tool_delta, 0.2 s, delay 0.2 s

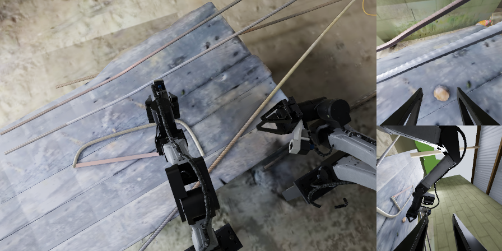R 200 973 299, -95 -14 -29, 8 -98 20, 44. L -92 1186 453, -18 54 82, 98 3 19, 61. Camera 1253, 0 96 29, 100 0 0

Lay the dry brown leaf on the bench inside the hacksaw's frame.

R504503499499501495500
